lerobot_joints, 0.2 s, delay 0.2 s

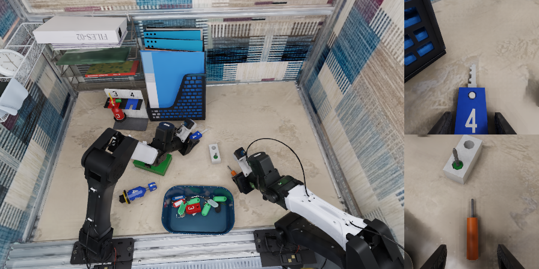R joints 29 52 20 -17 -1 -1, 223 -183 59, 56 32 -77, 50 -87 0, 58. L joints -31 125 60 35 19 12, 429 -12 13, 53 -70 -48, -79 -61 0, 47. Camera -148 -19 889, 56 -3 -83, -6 -100 0
{"right_j1.pos": 28.6, "right_j2.pos": 51.7, "right_j3.pos": 20.0, "right_j4.pos": -17.1, "right_j5.pos": -0.9, "right_j6.pos": -0.8, "right_grip.pos": 62, "left_j1.pos": -30.6, "left_j2.pos": 124.8, "left_j3.pos": 59.7, "left_j4.pos": 35.2, "left_j5.pos": 18.8, "left_j6.pos": 12.0, "left_grip.pos": 51}

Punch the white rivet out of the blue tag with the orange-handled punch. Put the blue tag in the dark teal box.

{"right_j1.pos": 28.6, "right_j2.pos": 51.7, "right_j3.pos": 20.0, "right_j4.pos": -17.1, "right_j5.pos": -0.9, "right_j6.pos": -0.8, "right_grip.pos": 63, "left_j1.pos": -30.8, "left_j2.pos": 125.4, "left_j3.pos": 60.5, "left_j4.pos": 35.9, "left_j5.pos": 18.4, "left_j6.pos": 11.6, "left_grip.pos": 51}
